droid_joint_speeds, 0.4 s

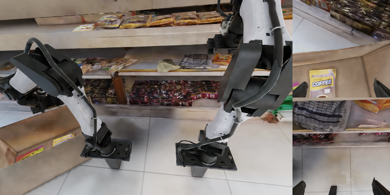R joints -14 78 99 -84 -5 -11, 278 -263 486, 48 -2 -88, -3 -100 1, 92. L joints 77 93 61 -35 32 43, 167 543 287, 59 22 -78, 43 -90 8, 91. Camera -264 -36 736, 74 14 -66, 12 -99 -7

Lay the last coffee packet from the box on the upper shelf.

[0.00, 0.00, 0.00, 0.00, 0.00, 0.00, 0.00, 0.11, 0.27, -0.13, 0.27, -0.15, 0.13, 0.00]
